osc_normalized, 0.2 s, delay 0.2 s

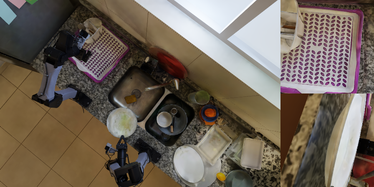R -32 -115 180, 72 56 -41, 31 27 91, 3. L 272 360 458, 49 1 -87, 4 -100 1, 92. Camera 208 -82 1473, 6 4 -100, 62 -79 0

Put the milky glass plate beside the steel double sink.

[-0.001, 0.001, 0.004, 0.001, -0.002, 0.002, 1.00, 0.000, 0.000, 0.000, 0.000, 0.000, 0.000, -1.00]
